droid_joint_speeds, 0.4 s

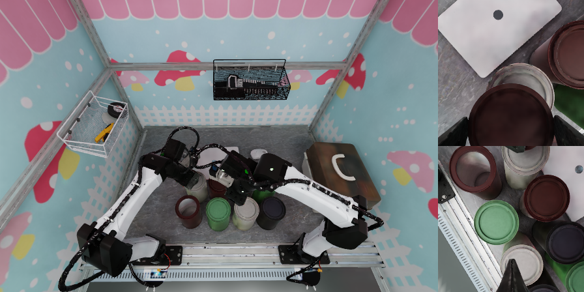R joints 64 92 106 -81 1 1, 158 7 266, 17 33 -93, 89 -46 0, 0. L joints -21 74 71 -63 7 14, 270 179 192, 33 -26 -91, -59 -80 2, 88. Camera -115 47 878, 63 0 -78, -1 -100 0

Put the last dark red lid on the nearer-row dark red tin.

[0.00, 0.00, 0.00, 0.00, 0.00, 0.00, 1.00, -0.21, -0.48, -0.27, -0.27, -0.11, -0.18, 0.15]
